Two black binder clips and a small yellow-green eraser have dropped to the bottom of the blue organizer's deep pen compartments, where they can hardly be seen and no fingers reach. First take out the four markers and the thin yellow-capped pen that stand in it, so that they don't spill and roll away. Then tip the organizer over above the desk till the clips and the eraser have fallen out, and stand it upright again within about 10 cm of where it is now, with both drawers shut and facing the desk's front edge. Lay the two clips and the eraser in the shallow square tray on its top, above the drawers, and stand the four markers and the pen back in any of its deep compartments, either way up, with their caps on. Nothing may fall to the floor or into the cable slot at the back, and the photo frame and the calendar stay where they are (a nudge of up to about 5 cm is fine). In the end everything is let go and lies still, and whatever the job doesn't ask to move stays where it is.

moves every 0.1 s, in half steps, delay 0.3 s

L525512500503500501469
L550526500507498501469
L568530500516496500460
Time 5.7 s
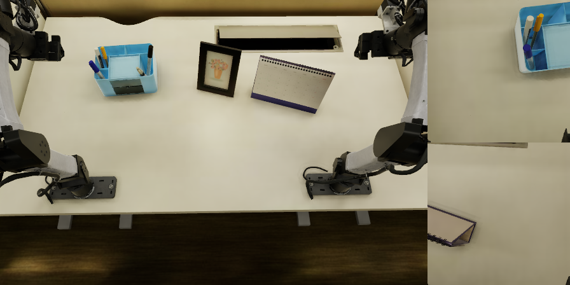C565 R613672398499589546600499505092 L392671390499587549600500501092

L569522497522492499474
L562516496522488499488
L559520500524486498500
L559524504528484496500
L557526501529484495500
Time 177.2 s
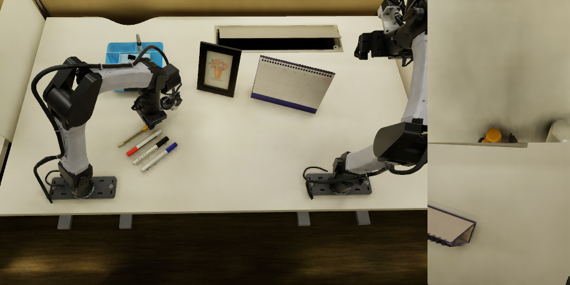C565 R614673398499589546600499504092 L451743376484598485561498421014

L496500505501500502495
L499480510504500500507
L505460513506500499500
L505428527512496496500
L506398540518494490500
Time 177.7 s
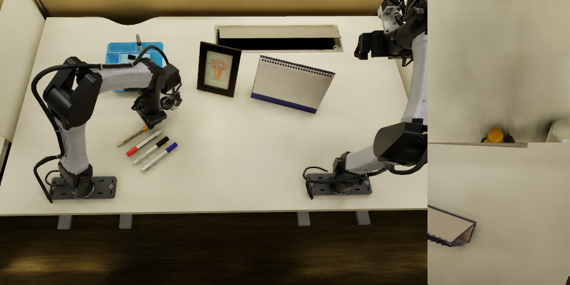C565 R614673398499589546600499504092 L451743376484598485561498421011

L505378568532486483500
L495366591543478479500
L486366605548472476500
L482368605549470478500
L481370604549470478500
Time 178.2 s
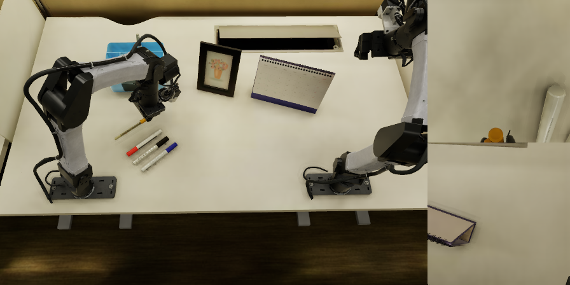C565 R614673398499589546600499504092 L450732380485598490563502422011

L482370601549468478500
L478370598549468478500
L476370599550468475500
L475376597552468474500
L473380592552468474500
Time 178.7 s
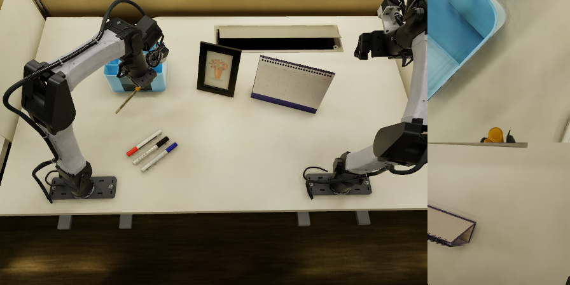C565 R614673398499589546600499504092 L447712399497599515576512436011

L471390584550468475500
L467398582550466475500
L463406575550466475500
L459416568550466475500
L454434554547466477500
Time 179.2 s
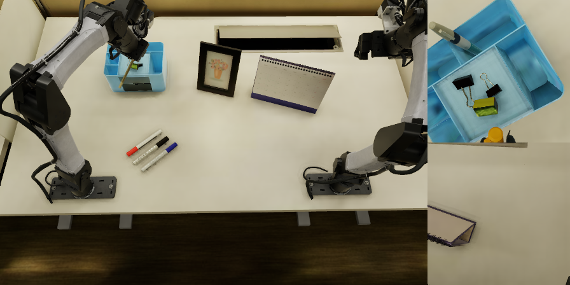C565 R614673398499589546600499504092 L444698418505590543588517455011

L451454545541468480500
L449464541539468479500
L448466539539468479500
L458466523527474483500
L461464516525476484500
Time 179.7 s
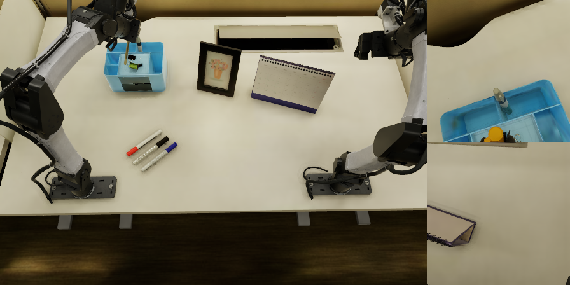C565 R614673398499589546600499504092 L439689434507570571596514477011

L465458519528478485500
L463460520528480485500
L464464513523482488500
L468464508518484488500
L472464506517486489500
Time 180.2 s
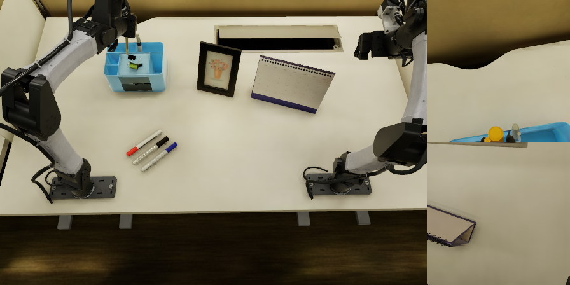C565 R614673398499589546600499504092 L435689442503556583599508491011

L473462508519486490500
L471466509518486490500
L471470509518486490500
L473472505513488491500
L478478501510490493500
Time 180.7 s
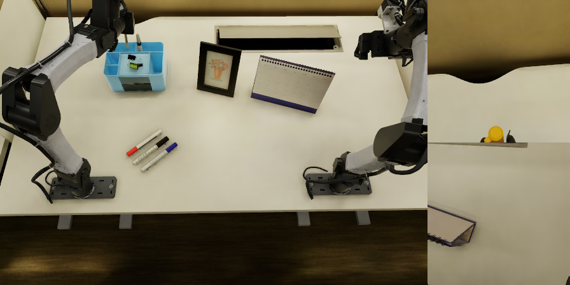C565 R614673398499589546600499504092 L433687445500547588600504498011

L481480499506492494500
L483480498506494494500
L483480498506494494500
L485480497504494495500
L485480497504494495500
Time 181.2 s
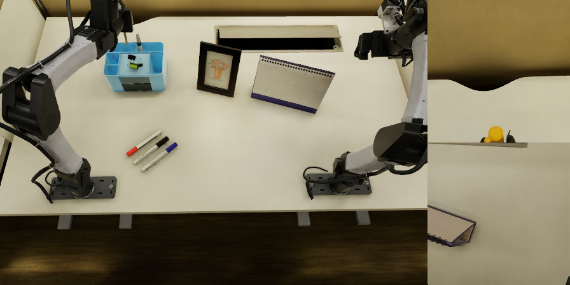C565 R614673398499589546600499504092 L431686446498543590600501502011

L485480497504494495500
L485480497504494495500
L485480497505494497500
L485480497505496497500
L486480499504496495500
L486480499504496495500
L486480499504496495500
L480500493508494493500
L474522489511492492500
L479552486508494493500
L486560487503496496500
L491544491
L492554493
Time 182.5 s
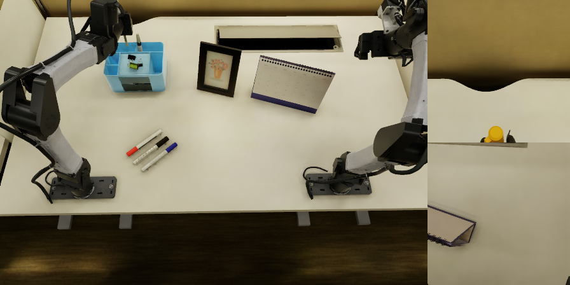C565 R614673398499589546600499504092 L430691446497540591600499504011

L494570494
L494570494496496500500
L496568493493496499500
L498552496
L500540496
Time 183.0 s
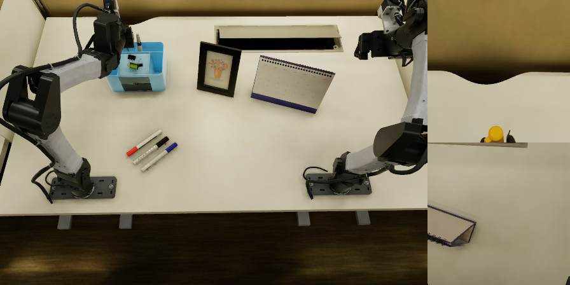C565 R614673398499589546600499504092 L429702444497538592600498504011

L500540496
L498526496
L499514498
L500506500500500500514
L500506500500500500514
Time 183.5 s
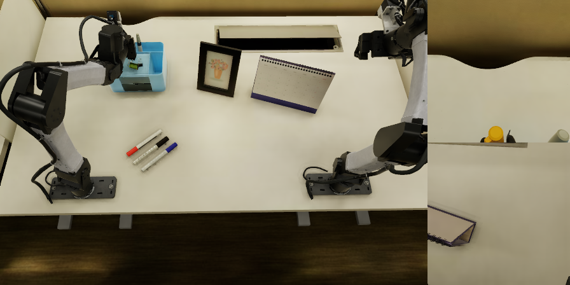C565 R614673398499589546600499504092 L428711444496540592600498505011

L502506499500500500508
L502506499
L502508499
L502508499
L504488482
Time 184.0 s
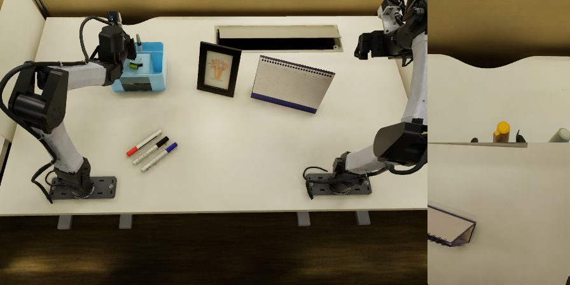C565 R614673398499589546600499504092 L428711444496539592600498505024

L506468465502500499500
L512456441498502501500
L521438425500506500500
L521438430500506500500
L527460428492508502500
L536482428485510506500
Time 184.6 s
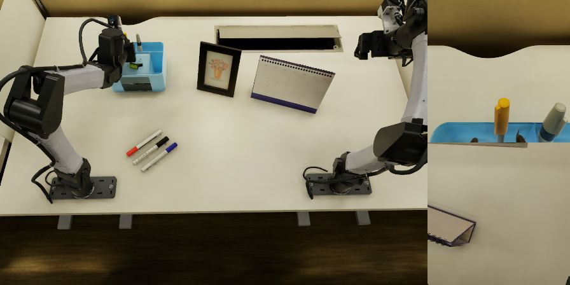C565 R614673398499589546600499504092 L429711438496543590600500504024

L541490432484512504500
L541484432484512504506
L543480431482514505506
L542468443488512502500
L546460450489514501500
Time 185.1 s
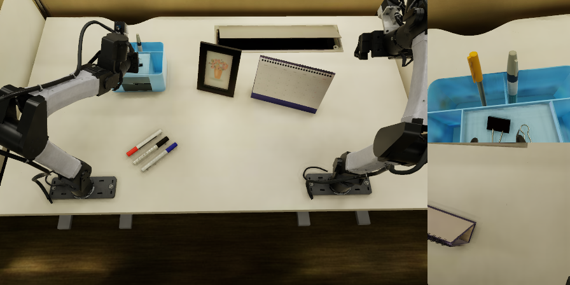C565 R614673398499589546600499504092 L435709422501555583600506495026

L549458448485514501500
L541456466492510498500
L541460471492512498500
L541472462482514501500
L546480455475520504500
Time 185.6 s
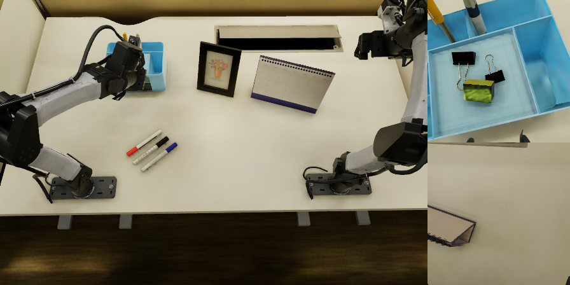C565 R614673398499589546600499504092 L442712407503572569597514482030

L550482462472522504500
L549488464469522505500
L546490464467524506500
L548490463469526505500
L546490464469526505500
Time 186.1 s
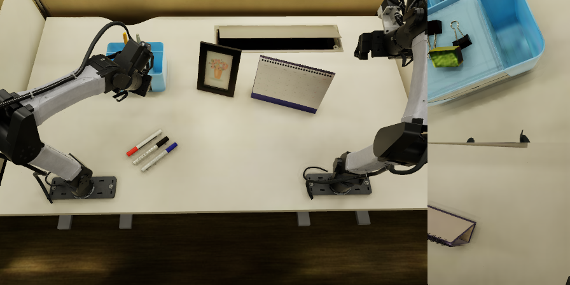C565 R614673398499589546600499504092 L446712397502585553593517469030

L547490461467528506500
L547492461464528506500
L547492461464528506500
L546494459464526506500
L546494459464526506500
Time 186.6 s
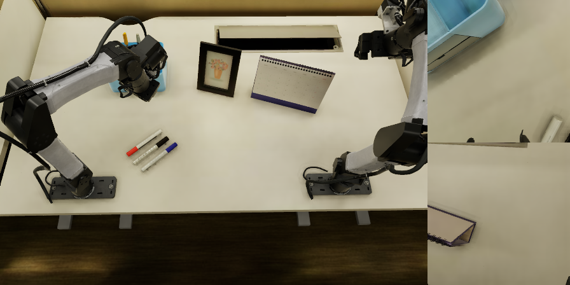C565 R614673398499589546600499504092 L451713388497596528586516452030

L545496457464526506500
L545496457464526506500
L542496459466524505500
L538496470475518500500
L531502481484514495500
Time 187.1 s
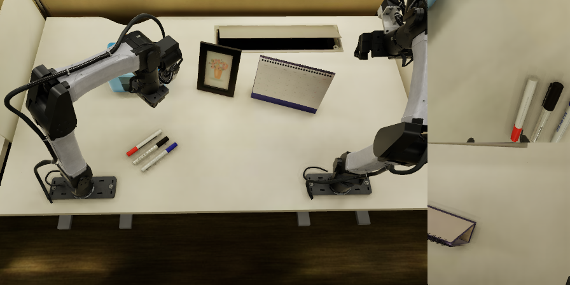C565 R614673398499589546600499504092 L456714380489599502576510436030

L522506486490510494500
L516508487491508496500
L515512485492506498500
L512516484491506500500
L508518482489506501500
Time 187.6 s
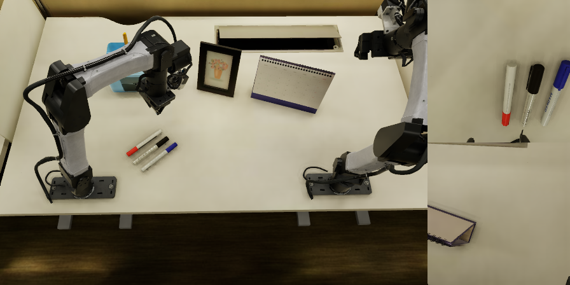C565 R614673398499589546600499504092 L460715375485598490570503428030

L507520483489506501500
L505518484491504500500
L507514487493504499500
L508510489495504498500
L508508489
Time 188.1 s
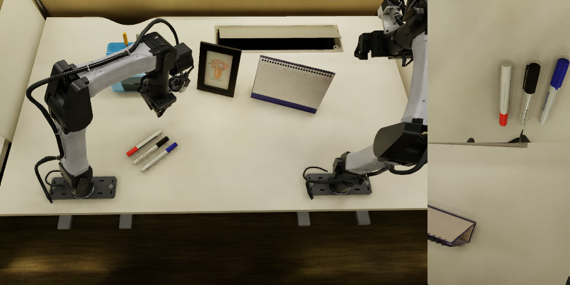C565 R614673398499589546600499504092 L460717374484598487568502427030

L508508489
L508506489
L509506491
L507506492
L507506492
L509506491
L507506492
L507506492
L507506492
L503536485
L500564479
L496556475495502498500
L494554476495500498500
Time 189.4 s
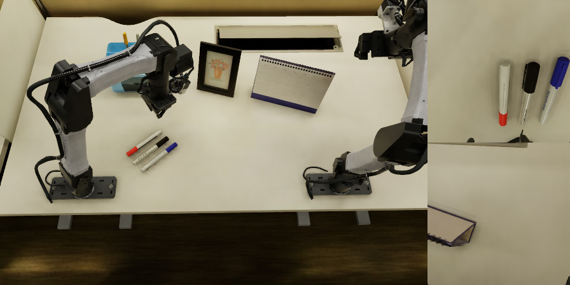C565 R614673398499589546600499504092 L460718374484598487567501426030

L495560478496500497500
L495554478
L494550476494500501500
L496552480
L495546482
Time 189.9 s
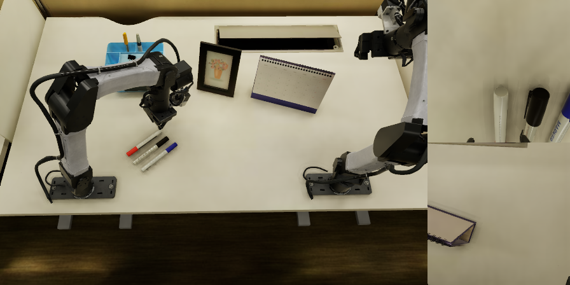C565 R614673398499589546600499504092 L459733371484598485567500426030

L493536483495500503500
L498522488
L501518490
L500516491
L499518489
